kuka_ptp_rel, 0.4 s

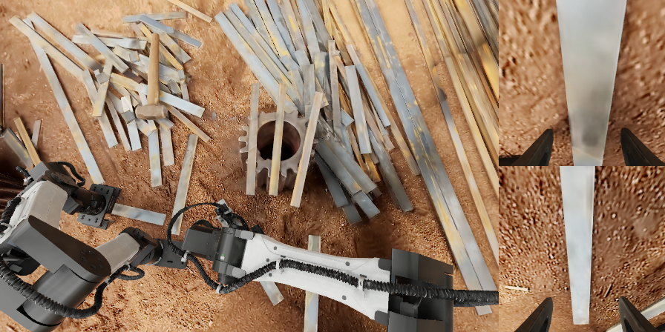R joints 84 107 80 -65 0 45, 35 35 68, 0 -3 -100, 63 -78 2, 64. L joints 54 73 33 -50 0 -30, 101 436 13, 0 -1 -100, 99 -11 0, 64. Camera 49 -5 727, 29 9 -95, 12 -99 -6

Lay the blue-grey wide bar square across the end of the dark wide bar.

R: PTP_REL {A1 -0.13, A2 2.06, A3 -4.37, A4 4.85, A5 0.00, A6 -0.10}
L: GRIP(64.1)
